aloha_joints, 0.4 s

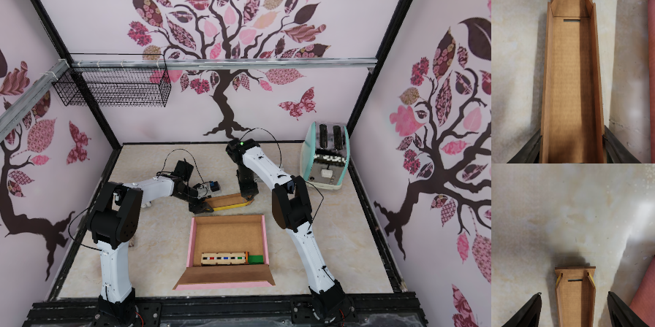R joints 30 141 131 -82 3 110, 413 -82 63, 1 -5 -100, -99 -16 0, 65. L joints -18 120 76 -27 34 56, 386 73 16, 9 -61 -79, -99 -16 1, 53. Camera -143 -54 879, 65 -2 -76, -3 -100 0
[-0.317, 2.088, 1.325, -0.468, 0.592, 0.981, 0.57, 0.526, 2.454, 2.291, -1.437, 0.048, 1.922, 0.70]

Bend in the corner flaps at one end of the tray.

[-0.317, 2.088, 1.324, -0.467, 0.594, 0.981, 0.53, 0.533, 2.439, 2.178, -1.340, 0.045, 1.927, 0.70]
